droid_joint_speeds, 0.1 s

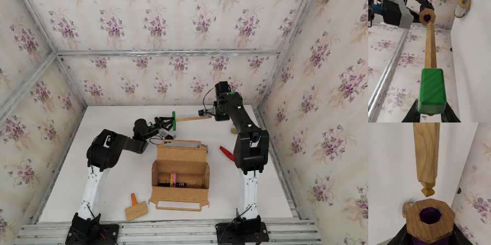R joints 7 124 116 -56 7 -89, 524 -260 160, 46 -7 -88, 89 9 45, 42. L joints -22 138 76 65 38 83, 512 -10 126, 51 -86 5, -4 -9 -100, 26. Camera -141 -57 885, 65 -1 -76, -1 -100 1

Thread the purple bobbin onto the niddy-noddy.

[-0.01, -0.05, -0.13, 0.13, -0.09, -0.01, 1.00, 0.00, 0.00, 0.00, 0.00, 0.00, 0.00, 1.00]
